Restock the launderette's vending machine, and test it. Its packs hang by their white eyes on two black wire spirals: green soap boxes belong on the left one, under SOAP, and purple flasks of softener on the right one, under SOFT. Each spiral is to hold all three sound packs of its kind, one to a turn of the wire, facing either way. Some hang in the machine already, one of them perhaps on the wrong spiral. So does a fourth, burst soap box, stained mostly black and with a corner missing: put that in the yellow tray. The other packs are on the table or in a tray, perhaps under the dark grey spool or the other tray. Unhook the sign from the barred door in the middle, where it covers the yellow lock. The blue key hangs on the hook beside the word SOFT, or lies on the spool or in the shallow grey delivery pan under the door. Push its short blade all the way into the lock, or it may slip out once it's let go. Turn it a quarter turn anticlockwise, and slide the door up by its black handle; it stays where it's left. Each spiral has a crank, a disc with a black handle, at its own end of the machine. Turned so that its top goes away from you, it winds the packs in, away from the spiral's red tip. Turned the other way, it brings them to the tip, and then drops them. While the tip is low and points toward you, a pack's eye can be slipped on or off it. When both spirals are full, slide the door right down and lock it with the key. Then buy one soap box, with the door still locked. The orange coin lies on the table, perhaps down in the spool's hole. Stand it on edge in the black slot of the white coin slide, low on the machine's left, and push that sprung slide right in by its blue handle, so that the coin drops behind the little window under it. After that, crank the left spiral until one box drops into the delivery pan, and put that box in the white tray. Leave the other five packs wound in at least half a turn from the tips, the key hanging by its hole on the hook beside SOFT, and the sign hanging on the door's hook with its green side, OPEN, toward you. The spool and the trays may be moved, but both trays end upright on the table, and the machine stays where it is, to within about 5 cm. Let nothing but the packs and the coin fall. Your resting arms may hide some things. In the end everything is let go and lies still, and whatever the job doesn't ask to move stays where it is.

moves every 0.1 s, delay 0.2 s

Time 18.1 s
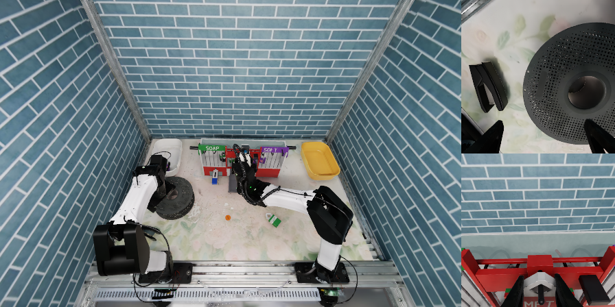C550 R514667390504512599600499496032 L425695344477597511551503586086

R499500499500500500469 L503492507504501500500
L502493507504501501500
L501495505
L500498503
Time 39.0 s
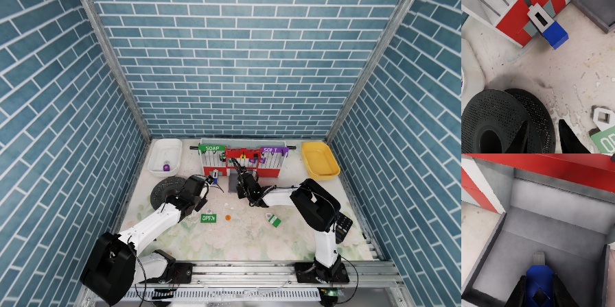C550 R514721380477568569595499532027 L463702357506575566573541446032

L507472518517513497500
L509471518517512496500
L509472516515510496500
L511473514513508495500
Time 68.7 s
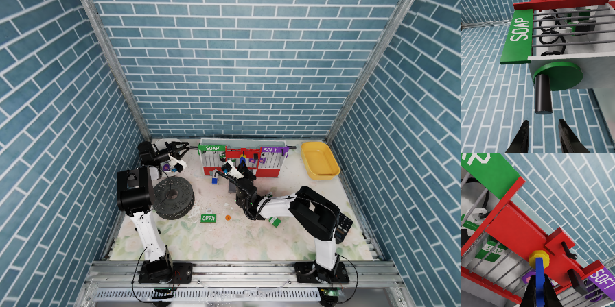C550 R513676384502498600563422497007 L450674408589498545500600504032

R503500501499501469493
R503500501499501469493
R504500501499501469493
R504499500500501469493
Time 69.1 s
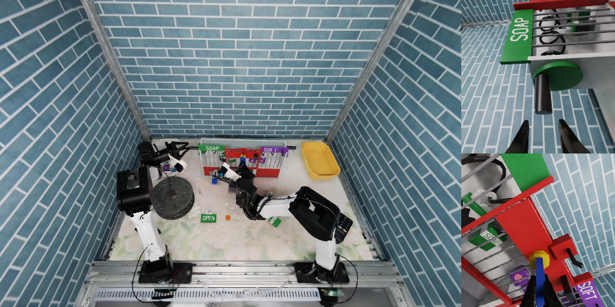C550 R513676384501499600538408498007 L450674408589498545500600504032

R504499500500501469493
R504499501500501469493
R504499501500501469493
R504498500500501469493
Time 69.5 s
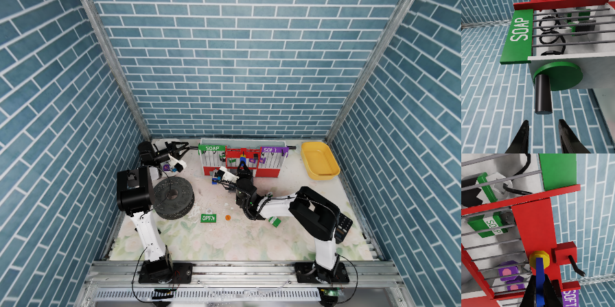C550 R513677384501500600510400500007 L450674408589498545500600504032

R504498500500501478493
R504498501500501486493
R504498501501501498493
R504498501501501505493
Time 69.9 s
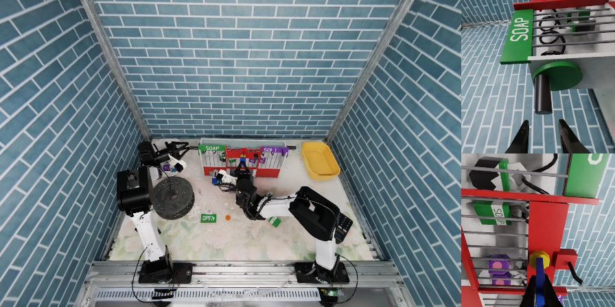C550 R513677384501500600489401500008 L450674408589498545500600504032

R504498501501501505493
R504498501501501504493
R504498501
R504498501
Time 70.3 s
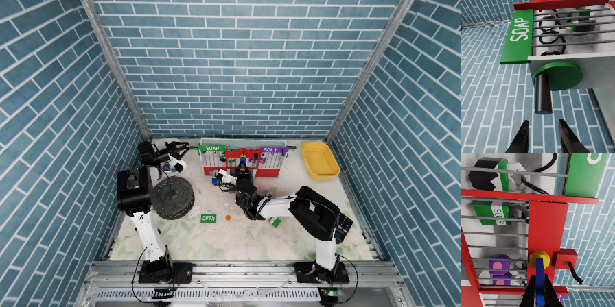C550 R513677384501500600492400500008 L450674408589498545500600504032

R504498501
R504498501
R504498501
R504498501
R504498501
R504498501
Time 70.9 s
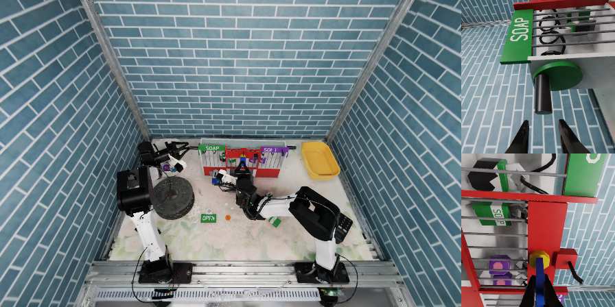C550 R513677384501500600492400500008 L450674408589498545500600504032

R504498501
R503498501
R503498501
R502498501
R502498501
R502498501
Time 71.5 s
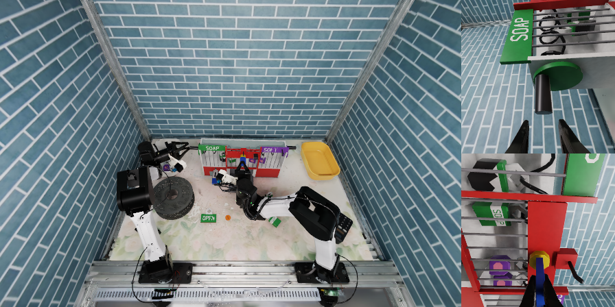C550 R513677384500500600493400500008 L450674408589498545500600504032

R502498500
R502498501
R502498501
R502498500
R502498500
R502498500
R502498500
R502499500
R502498500
R502498500500501500525 L509500497500502500500
R503498500500502501525 L518500494500505500500
R502497487501502501519 L527500492501507500500
R493494470 L531498491501508500500
R488492458502496506507 L522497493502505500500
R486485455503495511506 L510496495502503500500
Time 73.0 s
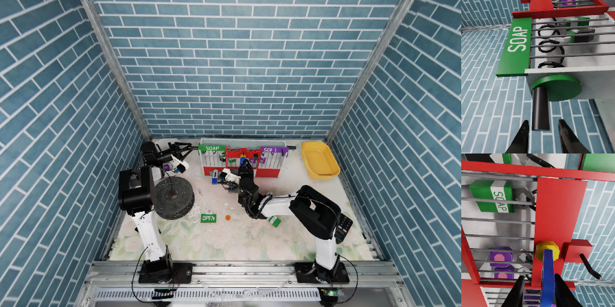C550 R519681383507502600490401503031 L457675406592499540500600504032

R489483468503496519500 L502495498
R493483483503497526500 L500494499
R496484492503498530500 L500495499
R497488494502498531500 L500495499
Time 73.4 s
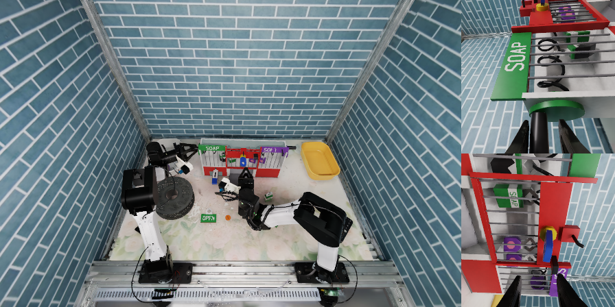C550 R517679373505502600500400502037 L460675405593498537500600504032

R498490495502498531500 L500496499501500500479
R499490496502498531500 L500496499501500500479
R499490497502498531500 L500498500500500500489
R499490496501497532500 L500501500499500500494
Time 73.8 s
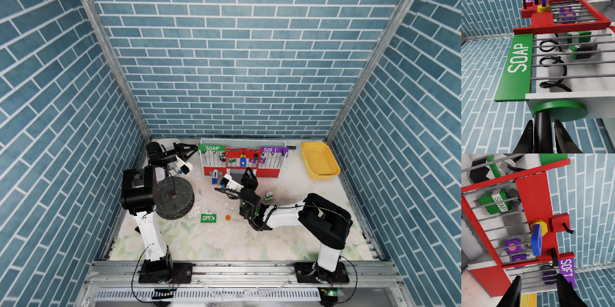C550 R519678373506502600526403500037 L460674404593498536500600506017

R498489496502497532500 L500501500499500500494
R497489496502497532500 L500501500499500500495
R496490497502496532500 L500513494497500500505
R496491497501496532500 L500525488494500500500
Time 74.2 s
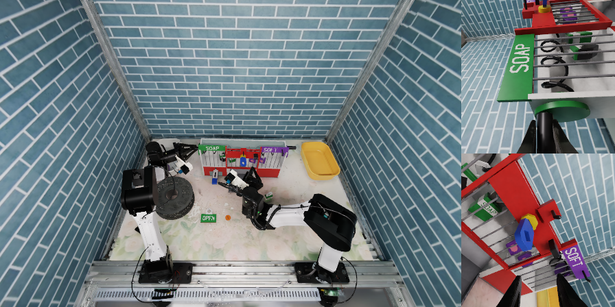C550 R522676373508503600552414498037 L460674404593498536500600506017

R496491497501496532500 L500529489494498500500
R495490496501495532500 L499529494494496500500
R494492496501495532500 L499524500495494500500
R494493497501495531500 L499523503496492501500
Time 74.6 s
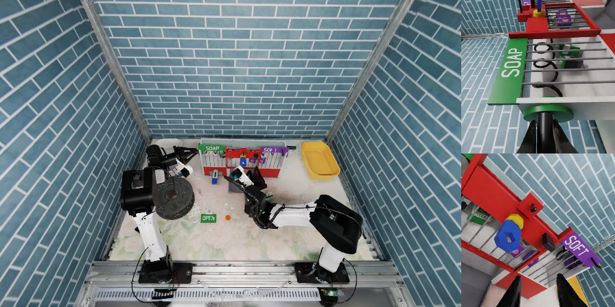C550 R525674373510504599573432495037 L460679402592499539500600501017

R494492497501495531500 L500518504497493501500
R494492497501495531500 L499513506498494501500
R494492497501495532500 L499506503499499500500
R494492497502495532500 L499501500500502500500
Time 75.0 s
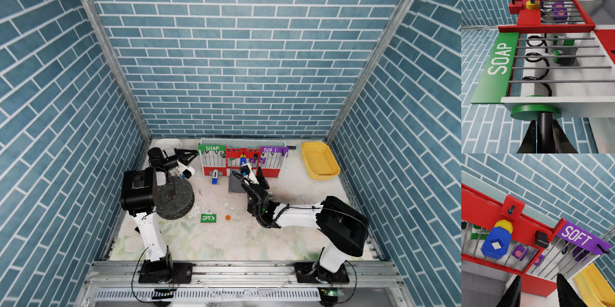C550 R528673373510506599589454493037 L460681403590500543500600500017

R493492498501495532500
R493492499501494532500
R491491504501494525500
R490493507502494517500
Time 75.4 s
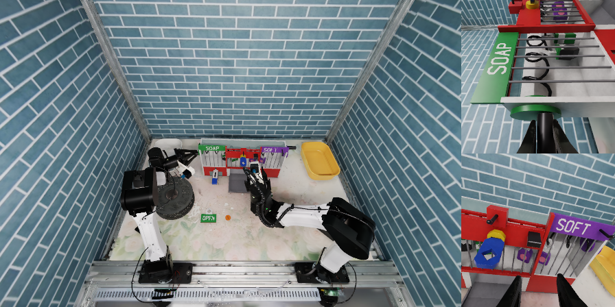C550 R530672374509507599598481492037 L460681403590500543500600500017

R488495508501494511500
R485495508501494507500
R484495508501494506500
R483494509502494505500
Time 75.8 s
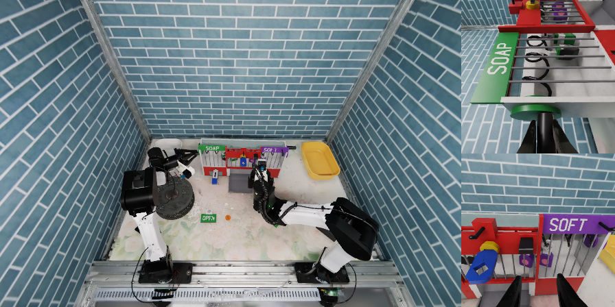C550 R533672376510508599599494491037 L460681403590500543500600499017

R482494510502494504500 L500502501
R481492509502494504500
R480490506503494505500
R479489504503494505500
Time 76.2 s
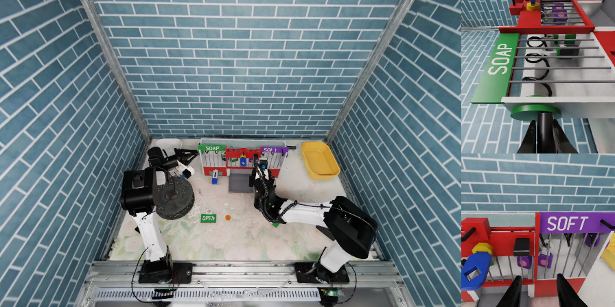C550 R533673379510509599599494490037 L460681403591500541500600499017

R480489503503494504500
R480489503503494504500
R480489502503494504500
R483490501503495504500
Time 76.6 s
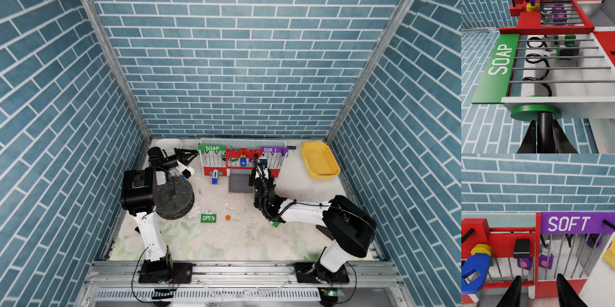C550 R533673379510509599599495491037 L460681403591500541500600500017

R489494500502496503500
R492496499501497501500
R495498499
R497499499
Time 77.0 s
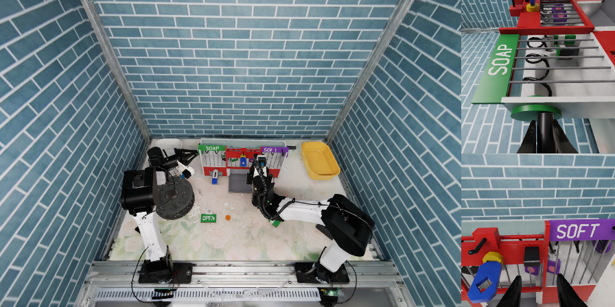C550 R530671380506507600600498494037 L460681403591500541500600500017

hold
hold
hold
R499502507 L500501500500500500514
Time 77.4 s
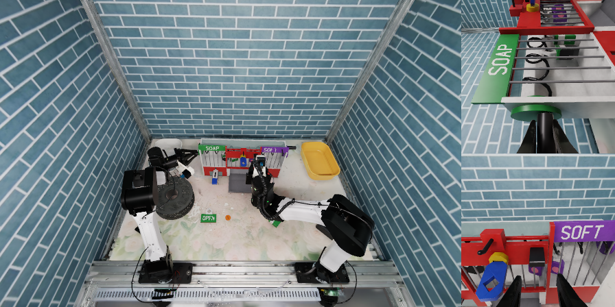C550 R529670380505506600600499495037 L460681403591500541500600500017

R498503514500499500500 L499501500500500500508
R498502514
R501501515
R504499514 L500497499
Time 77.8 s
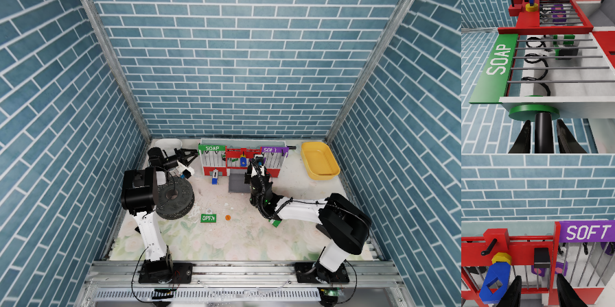C550 R527671382503507600600499497037 L460682403591500541500600499025

R504499515 L500497499501501500500
R504500512 L500497499
R504500511 L500497499
R505499511 L500497499
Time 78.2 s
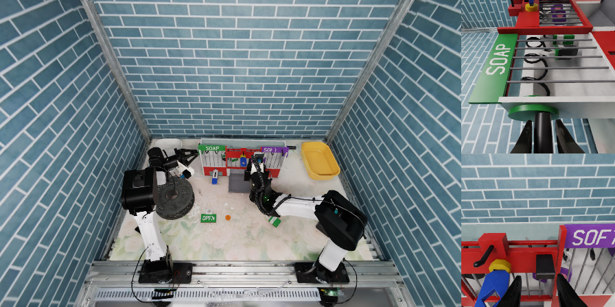C550 R527672386503507600600499497037 L460681403591500541500600500025

R505498512 L500498500
R506498512
R505499508
R505500505
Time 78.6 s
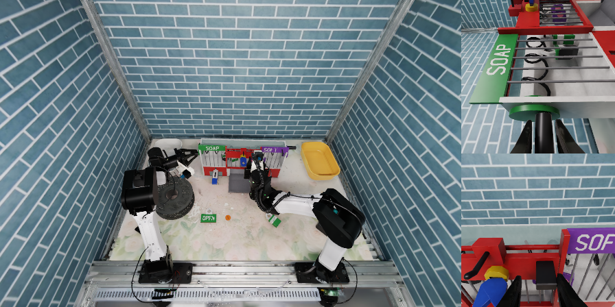C550 R527671388503507600600499497037 L460681403591500541500600500025

R504500503
R504500503
R505500503
R505500503
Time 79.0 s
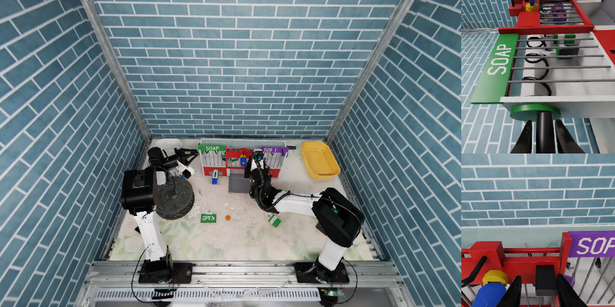C550 R527671389503507600600499497037 L460681403591500541500600501025

R504500503500502499462
R503499502500501500462
R499499501500500500481
R499500501500500500481
R499499501500500500481
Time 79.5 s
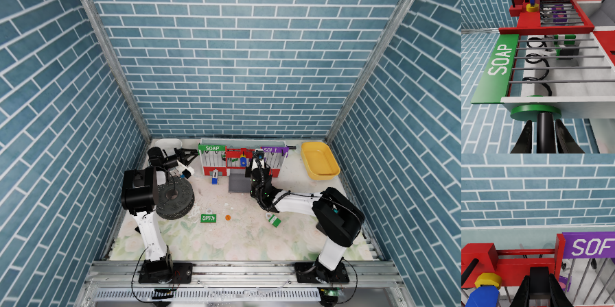C550 R529671389505507600600499495020 L460681403591500541500600500025

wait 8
R499491500498500499490
R499483500497500498490
R500470500497500498490
R500458500498500497490
R501445500
R501436499502499497490
R502433499503499498490
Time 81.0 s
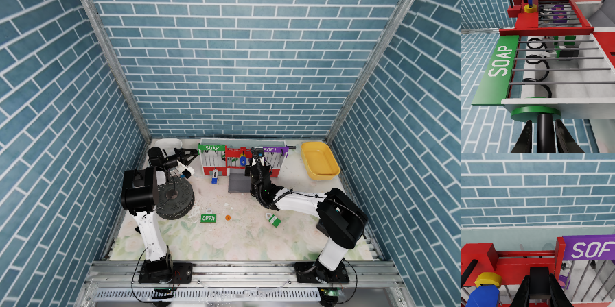C550 R528668390505512599600499495020 L460681403591500541500600500025

R502434499504499498490
R502438499504499498490
R502442499504499498490
R503443498504499498490
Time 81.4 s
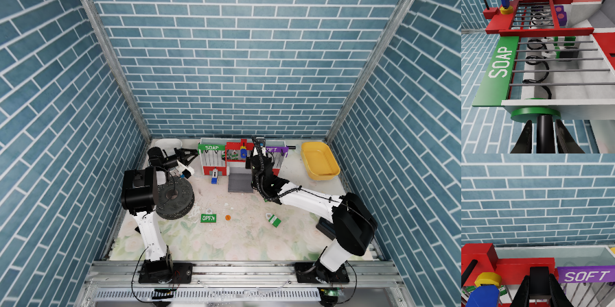C550 R528653390505512599600499495020 L460681403591500541500600500025

R503443497504499498490
R503442497505499498490
R503442497506499499490
R503451497506499499490
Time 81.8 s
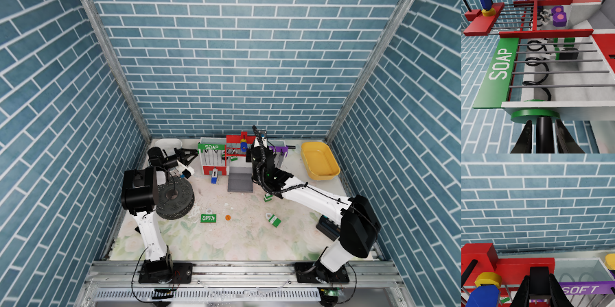C550 R528644391505513599600499495020 L460681403591500541500600500025

R503459496507499500490
R503466496507499500490
R503465496507499500490
R503469496507499500490
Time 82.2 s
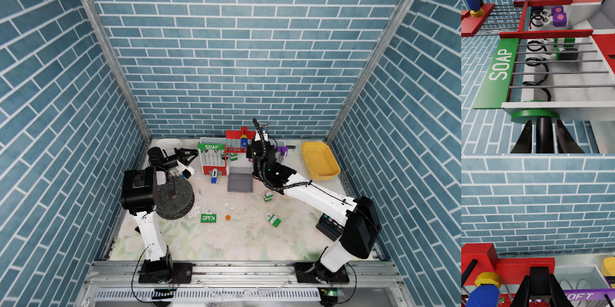C550 R528641391505513599600498495020 L460681403591500541500600500025

R503472496507499500490
R503475496507499500490
R503478496507499500490
R503481496507499500490
R503484496507499500490
R503484496507499500490
R503483497507499500490
R503483498506500500490
R503483498506500500490
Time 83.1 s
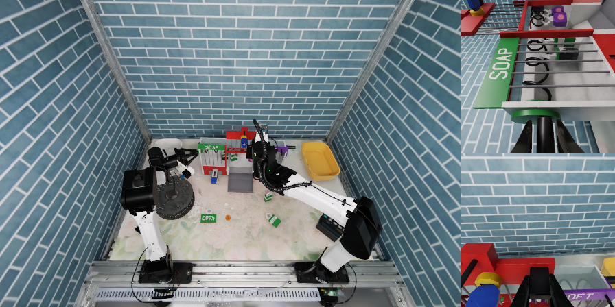C550 R528641390505512599600498495020 L460681403591500541500600500025

R503483498506500500490
R503483498506500500490
R503483498506500500490
R503483498506500500490
R503483498506500500490
R503483498506500500519
R503483498506500500519
R503483498506500501516
R504489497504500501500
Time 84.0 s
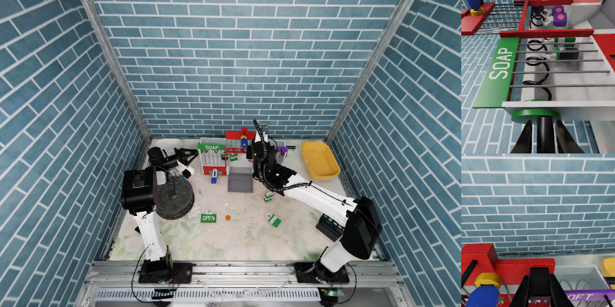C550 R528639391504510599600498496037 L460681403591500541500600500025

R504494497
R505497497
R506502484500502501500
R505507472
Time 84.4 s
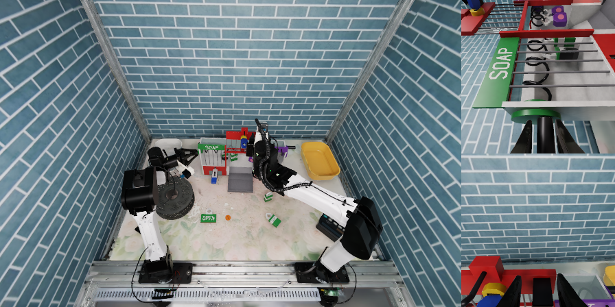C550 R528636390504506600600499496037 L460681403591500541500600500025

R499513462500502501510
R491514458502500503510
R490514465502501504506
R486521476502499504500
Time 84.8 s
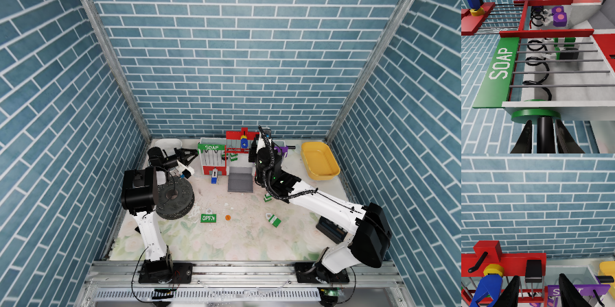C550 R528638381503505600600498497047 L460681403591500541500600500025

R482526484502498505500
R476531487503496505500
R473536495502495504500
R471542505502494503500
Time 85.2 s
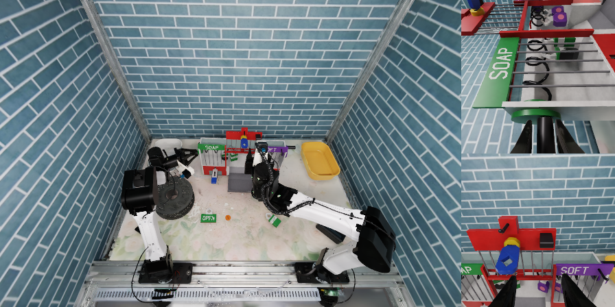C550 R524644373499502600600502501047 L460681403591500541500600500025

R472545511502494501500
R474546514502493501500
R475544516503492501500
R479542518503492501500
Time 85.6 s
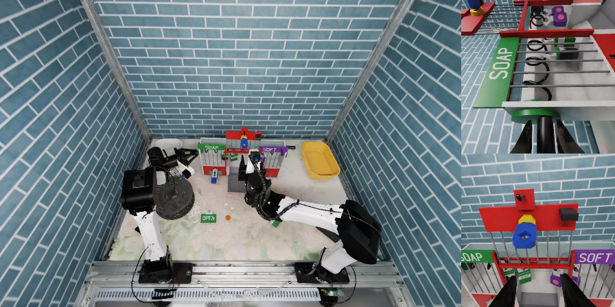C550 R516656375494500600600504506047 L460681403591500541500600500025

R483544517503492500500
R484546513503492500500
R485548510503491499500
R485549511502492498500
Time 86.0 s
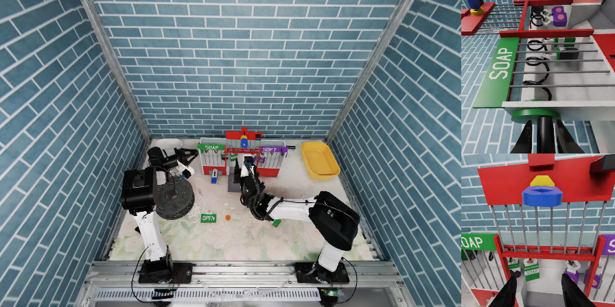C550 R512668381489497599599503511047 L460681403591500541500600500025

R488546511501493498500
R490540511501494498500
R491533509500495499500
R492522506500496499500
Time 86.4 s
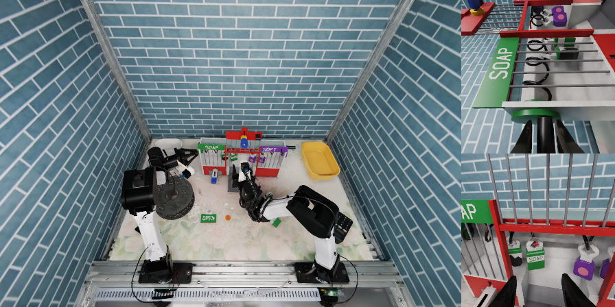C550 R510682384483497599599501517047 L460681403591500541500600500025

R492516509500497499500
R492512512
R492513514
R493514513498499499500
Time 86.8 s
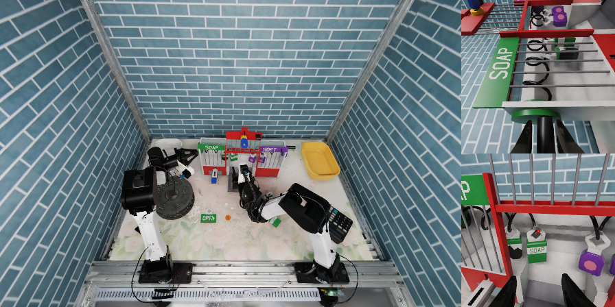C550 R509686386481496598598500519047 L460681403591500541500600500025

R492514511
R492514511
R493518511497500498500
R494521511496500497500
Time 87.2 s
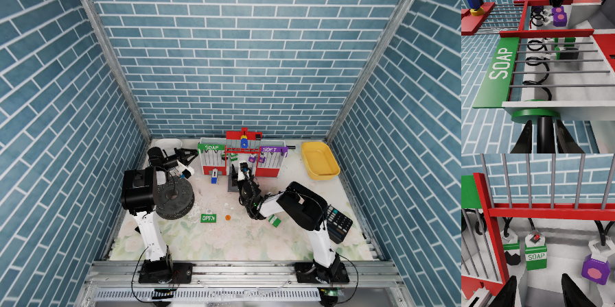C550 R508685390481494598598501519047 L460681403591500541500600500025

R494521509496500496500
R494519506496499497500
R494518504496499497500
R494519503496499497500
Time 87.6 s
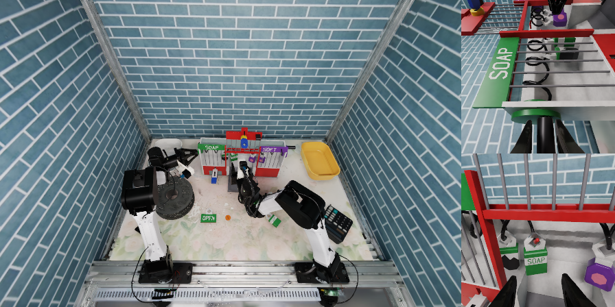C550 R508686392482494598598501518047 L460681403591500541500600500025

R494518503496499497500
R494518503496499497500
R496517502496499497500
R497511501498499498500
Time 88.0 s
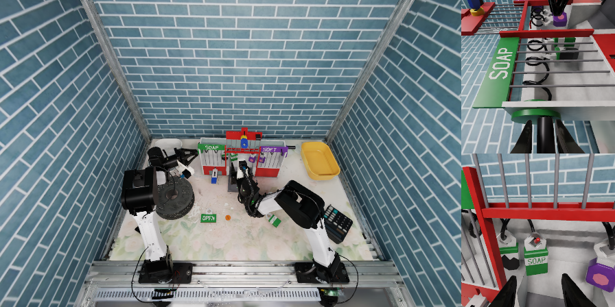C550 R508688392482496598598500518047 L460681403591500541500600500025

R498504501
hold
R500498500
hold
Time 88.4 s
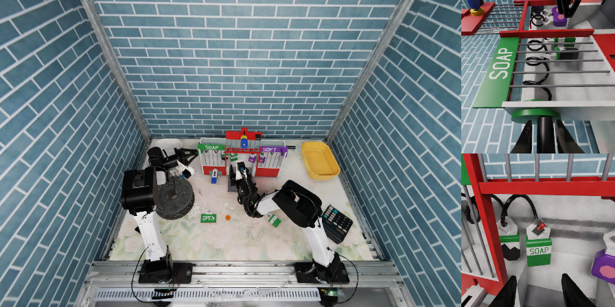C550 R507691393481498598598498519047 L460681403591500541500600500025

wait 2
R499501508
R497502516500500500500
R496503522
R496504522
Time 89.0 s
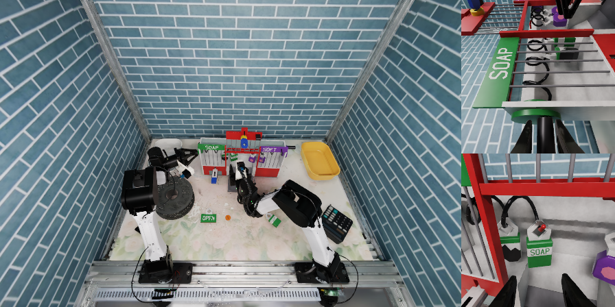C550 R506691396481497598598499519047 L460681403591500541500600500025

R496505516
R496506512
R496505510
R497504510
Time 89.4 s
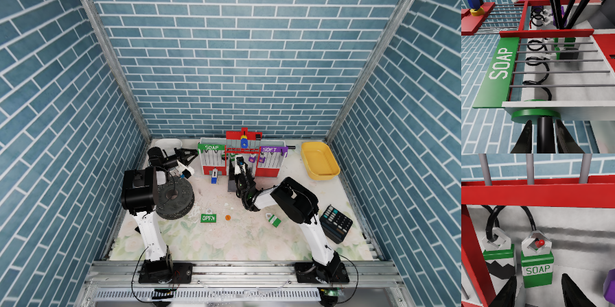C550 R505691401481497598598499519047 L460681403591500541500600500025

R498503507
R498503507
R498503507
R498502509499500500500
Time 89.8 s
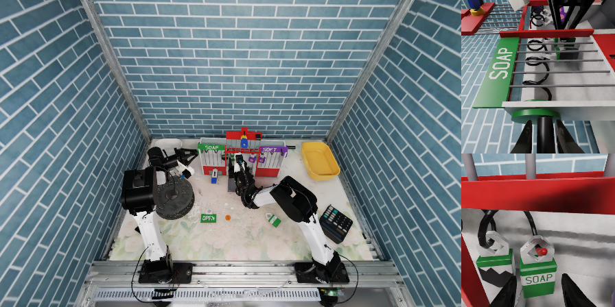C550 R505691403481497598598499519047 L460681403591500541500600500025

R499502507
R499502504
R499503501
R499503501
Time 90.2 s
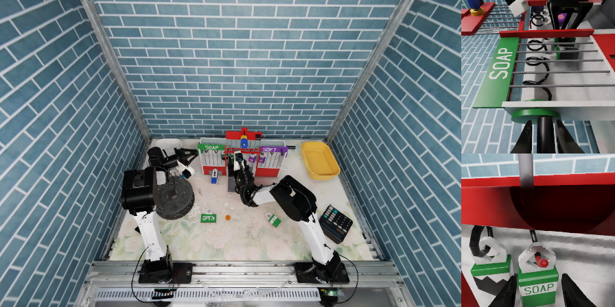C550 R505691405481497598598499519047 L460681403591500541500600500025

R499503501
R499503501
R499502500
R500501500500500500460
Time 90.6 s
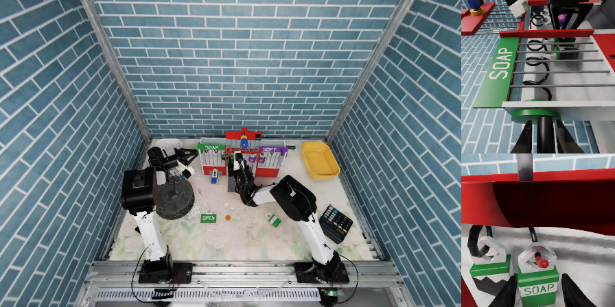C550 R505691406481498598598499519047 L460681403591500541500600500025

R500500500500500500460
R500500500500500500464
R500500500500500500464
R500500500500500500464
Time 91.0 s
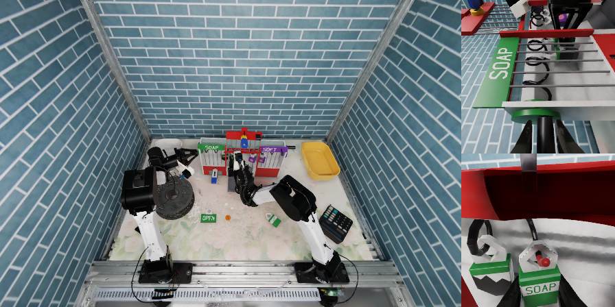C550 R505691406481498598598499519037 L460681403591500541500600500025

hold
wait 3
R501499499 L500500500500500500486
R502497498501500500490 L500500500500500500486
R502496496502500501490 L500500500500500500492
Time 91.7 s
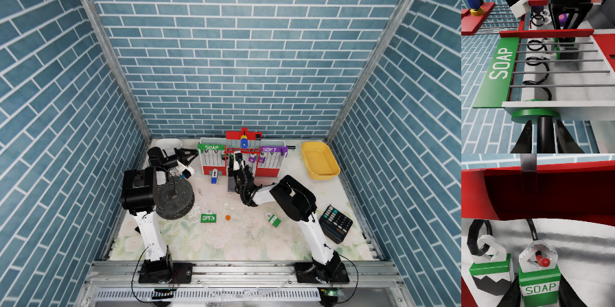C550 R505691406481498598598499519037 L460681403591500541500600500018

R503495495 L500500500500500500495
R504493494 L499507503498496501495
R505493492503500501490 L498514507496491501494
R505492491504500501490 L498521510494488501504
